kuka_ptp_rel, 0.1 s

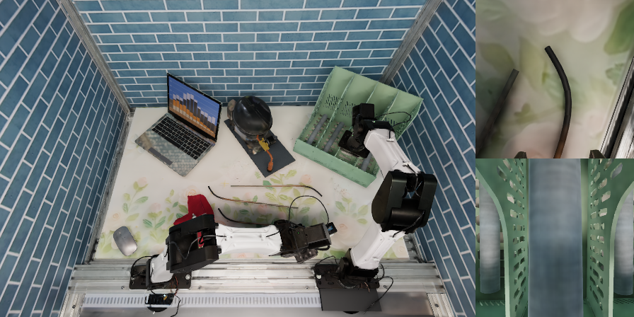R joints -5 107 87 -50 10 26, 425 -380 126, 31 -21 -93, -55 -83 0, 16. L joints -80 118 84 -29 -6 -10, 98 -179 60, 18 -43 -88, -94 -35 -2, 38. Camera -90 36 935, 51 1 -86, 0 -100 -2

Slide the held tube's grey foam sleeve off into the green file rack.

R: PTP_REL {A1 -0.51, A2 2.80, A3 1.90, A4 -1.33, A5 -1.00, A6 -0.03}
R: GRIP(0.0)
L: PTP_REL {A1 0.64, A2 -2.97, A3 -1.71, A4 -0.70, A5 0.04, A6 0.42}
L: GRIP(49.7)
